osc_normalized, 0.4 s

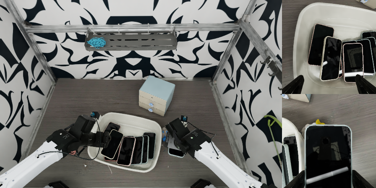R 223 -219 142, 42 -6 -91, -23 -97 -4, 74. L 245 146 146, 43 -30 -85, -22 -95 22, 90. Camera -95 -42 910, 62 -1 -78, -1 -100 0

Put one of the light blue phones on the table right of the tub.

[0.007, -0.269, -0.077, -0.058, -0.004, 0.019, 0.26, -0.067, -0.205, -0.010, -0.048, 0.005, -0.009, -0.99]
